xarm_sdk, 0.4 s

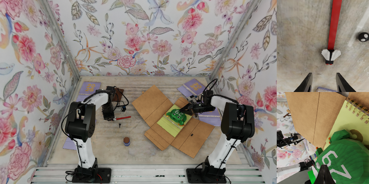R 362 -222 89, 17 83 -53, -20 -50 -84, 0. L 341 255 36, 1 6 -100, -96 -26 -3, 40. Camera -136 65 878, 64 -1 -77, 0 -100 1
right.set_servo_cartesian([362.0, -222.5, 88.8, -122.4, 4.5, -14.3])
right.set_gripper_position(0)
left.set_servo_cartesian([340.7, 255.0, 36.0, -178.5, 3.3, -74.6])
left.set_gripper_position(364)

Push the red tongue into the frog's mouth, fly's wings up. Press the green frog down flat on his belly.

right.set_servo_cartesian([362.1, -222.5, 88.9, -122.4, 4.4, -14.3])
left.set_servo_cartesian([334.3, 268.1, 57.0, -177.2, -16.1, -76.3])
left.set_gripper_position(372)
